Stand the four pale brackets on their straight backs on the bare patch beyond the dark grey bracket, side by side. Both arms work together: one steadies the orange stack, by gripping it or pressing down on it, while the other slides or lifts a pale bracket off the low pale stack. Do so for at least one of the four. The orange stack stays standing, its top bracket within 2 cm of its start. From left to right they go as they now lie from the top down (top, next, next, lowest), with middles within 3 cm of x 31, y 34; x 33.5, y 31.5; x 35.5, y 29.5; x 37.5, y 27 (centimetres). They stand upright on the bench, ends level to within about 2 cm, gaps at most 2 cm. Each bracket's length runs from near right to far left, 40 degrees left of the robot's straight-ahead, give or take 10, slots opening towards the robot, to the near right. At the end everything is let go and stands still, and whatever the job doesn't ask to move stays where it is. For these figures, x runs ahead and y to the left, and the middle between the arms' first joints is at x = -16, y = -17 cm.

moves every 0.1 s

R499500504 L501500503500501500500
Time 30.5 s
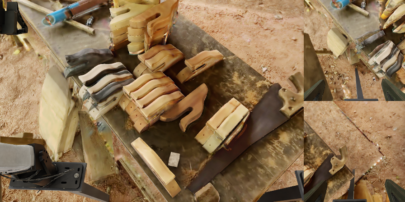C561 R638594345504589546600500492092 L413594352503590544599502490092

R498499507501499500500 L502500506500502500500
R496498518503497499500 L506500514501505500500
R493496527505496499500 L509499521502508500500
R487495540507494498500 L516497531504514501500
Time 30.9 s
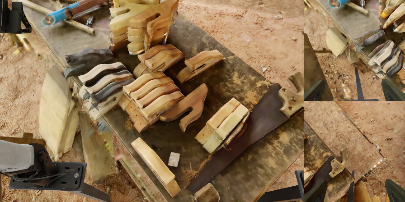C561 R637596351502588547600500496092 L414596356504591542599502487092

R483492548508493498500 L522494538506518501500
R475491558510491498500 L529494544507522500460
R469491565512491499500 L534495547507523500460
R459493567512490500460 L538498548508525499476
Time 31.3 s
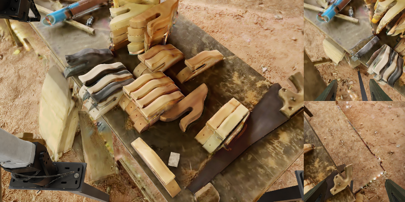C561 R627596370497583556600498509081 L421599370512590543595503468052

R454495566512490500460 L540499547508525499495
R447496563512490501460 L543500544508525499500
R443497560512490501460 L545501543508526499500
R437499554512491502460 L547503540508525499500
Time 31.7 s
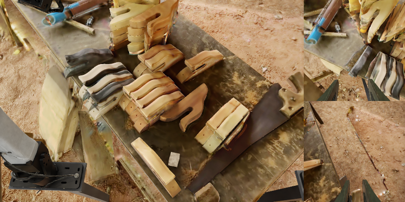C561 R608598392487575565597497523012 L432603384522588542585504448049

R434500551512491503478 L548504539509525499500
R430502544511491503500 L550506536509525498500
R428502541511491504500 L551507533509524498500
R425504534511491504500 L552508530508524498500
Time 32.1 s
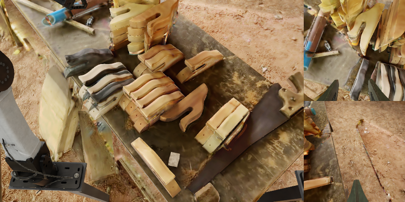C561 R587601405477568570594497534000 L444609394530586542573507432049

R423505530510491505500 L553509528508524498500
R421507523510491506500 L553510526509523498500
R419507519510491506500 L553511523509523497500
R418509511509492506500 L550510518508521497500
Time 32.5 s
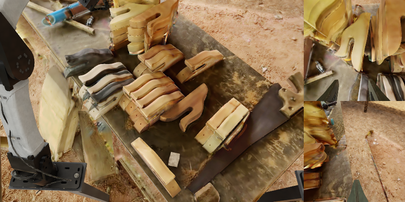C561 R556607413462557573588497547000 L460617402540584538555511418049

R417509507509492507500 L547508516508520497500
R418511501508492508500 L540508513507517497500
R419512497508492508500 L535508513506515498500
R424512492507492508500 L526512513503511499500
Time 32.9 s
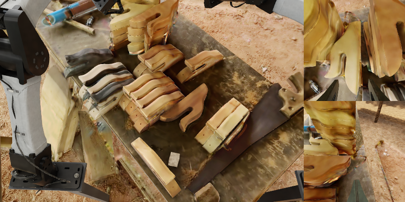C561 R528613412450548572582499558000 L470624407545582534544513411049

R429511489506493507500 L521515514501508499500
R442508488505494507500 L514517511499505500500
R452504490505496506500 L509517509498503500500
R468499494504498505500 L508510507
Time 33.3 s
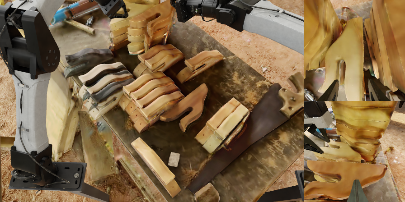C561 R509619406441542569576500565000 L472632410544584530541511410049

R478496497504499505500 L507504506501503500500
R488493500503501504500 L507498504502503500500
R494493502502501503500 L507495504502503499500
R495494502501501502500 L506494503502503499500
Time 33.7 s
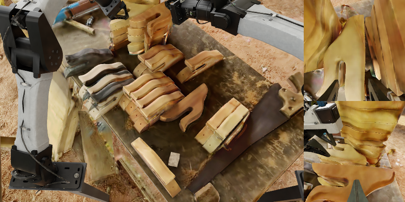C561 R506619406439540569575500566000 L472633411544585529541510409049

R495494502 L506495503502503499500
R496495501 L506496502502503499500
R496496501 L506496502502502499500
R496497501 L506496502502502499500
R496497501 L506496502502502499500
R496496501 L506496502502503499500
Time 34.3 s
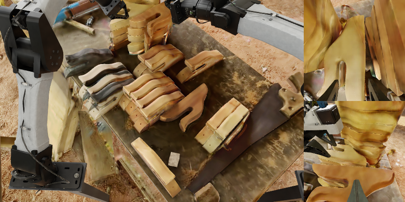C561 R506619406439540569575500566000 L472633411544585529541510409049

R496496501 L506496502502502499500
R496497501 L506496501502502499500
R496497501 L506497501502502499500
R497497500 L506497501
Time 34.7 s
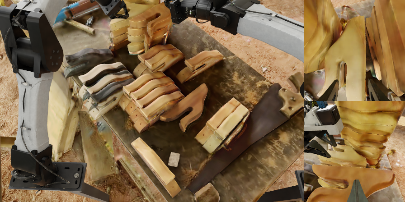C561 R506619406439539569575501566000 L472633411544585530541510409049

R497497500 L506497500
R497497500 L505498500
R497497500 L505498500
R497497500 L505498500
R497497500 L505498499
R497497500 L505498499
R497497500 L505498499
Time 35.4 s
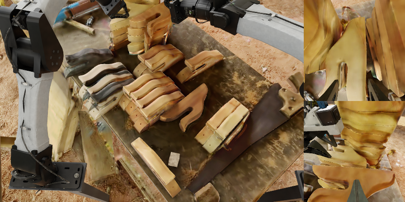C561 R505618406439539569576501565000 L472633411544584530541511409049

R498498500 L505498499
L505498499
L505498499
L504498499
L504498499
L503498499
L503498499
L503498499
L503498499
L503498499
L503498499
R500503501 L504501499
